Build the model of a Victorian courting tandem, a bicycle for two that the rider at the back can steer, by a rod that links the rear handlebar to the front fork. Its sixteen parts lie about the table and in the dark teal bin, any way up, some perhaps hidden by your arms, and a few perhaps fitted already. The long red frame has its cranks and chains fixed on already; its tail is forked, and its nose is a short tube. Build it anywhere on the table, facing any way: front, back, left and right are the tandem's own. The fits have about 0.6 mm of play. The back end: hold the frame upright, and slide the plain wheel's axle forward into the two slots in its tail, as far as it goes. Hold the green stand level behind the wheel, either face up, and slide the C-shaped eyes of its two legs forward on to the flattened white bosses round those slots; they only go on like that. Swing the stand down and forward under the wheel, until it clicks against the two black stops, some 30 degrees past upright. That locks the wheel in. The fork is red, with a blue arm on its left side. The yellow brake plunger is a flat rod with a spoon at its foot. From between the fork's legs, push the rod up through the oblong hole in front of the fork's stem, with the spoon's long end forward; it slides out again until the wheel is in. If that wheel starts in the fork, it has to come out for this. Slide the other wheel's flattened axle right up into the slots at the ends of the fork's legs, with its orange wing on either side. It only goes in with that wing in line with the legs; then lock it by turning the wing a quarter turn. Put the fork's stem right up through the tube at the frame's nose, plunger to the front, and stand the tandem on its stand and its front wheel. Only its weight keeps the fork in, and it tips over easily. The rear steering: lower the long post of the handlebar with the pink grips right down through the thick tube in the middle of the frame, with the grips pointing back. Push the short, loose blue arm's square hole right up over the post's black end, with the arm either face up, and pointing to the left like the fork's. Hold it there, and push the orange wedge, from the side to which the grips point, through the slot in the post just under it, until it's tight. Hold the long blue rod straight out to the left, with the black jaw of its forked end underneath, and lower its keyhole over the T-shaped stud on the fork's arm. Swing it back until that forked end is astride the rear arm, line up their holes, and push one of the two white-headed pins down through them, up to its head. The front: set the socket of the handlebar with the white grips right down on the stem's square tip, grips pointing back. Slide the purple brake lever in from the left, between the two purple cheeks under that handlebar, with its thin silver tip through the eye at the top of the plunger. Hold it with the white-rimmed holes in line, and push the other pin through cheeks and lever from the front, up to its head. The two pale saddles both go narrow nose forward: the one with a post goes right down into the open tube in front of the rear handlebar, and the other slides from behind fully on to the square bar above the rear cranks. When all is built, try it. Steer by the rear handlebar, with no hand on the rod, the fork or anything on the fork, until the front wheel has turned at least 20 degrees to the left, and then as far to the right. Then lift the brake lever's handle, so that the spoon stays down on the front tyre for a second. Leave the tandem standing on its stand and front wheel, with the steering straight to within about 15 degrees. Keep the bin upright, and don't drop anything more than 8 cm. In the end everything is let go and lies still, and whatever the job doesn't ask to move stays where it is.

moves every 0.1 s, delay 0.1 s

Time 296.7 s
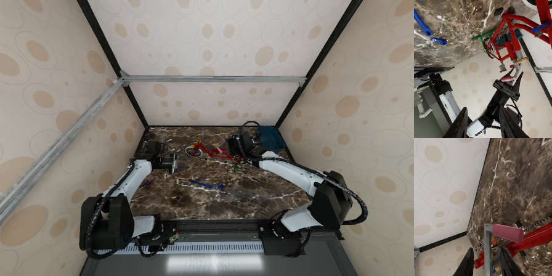C550 R530648365473555579530583452032 L478655331589540521500454589036

R510493477
R510501483498502497500
R509507489497502497500
R508511494497502496500
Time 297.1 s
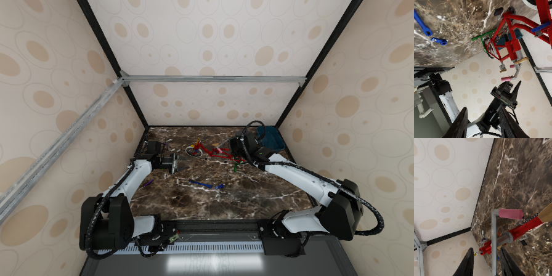C550 R531644361472554579529583453032 L478655331589540521500454589036

R507511495498502497500
R506509496499502497500
R506508496499502497500
R504506497
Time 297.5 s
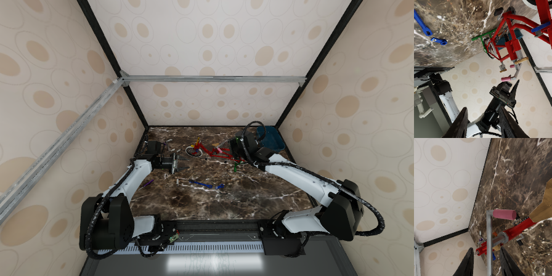C550 R532646360474556578530582451032 L478655331589540521500454589036

R503502498
R502500499
hold
hold
